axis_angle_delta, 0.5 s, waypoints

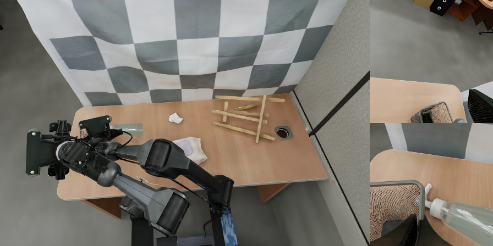R 298 312 97, 72 24 -66, 25 -97 -8, 2. L 129 368 304, 43 68 -59, 85 -10 51, 99. Camera -186 -31 913, 52 -1 -85, -6 -100 -3

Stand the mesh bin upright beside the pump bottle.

right position: 0.0 -0.1 -1.5; rotation: -0.86 0.48 -0.16 0.5; gripper: 0.0
left gripper: 10.0
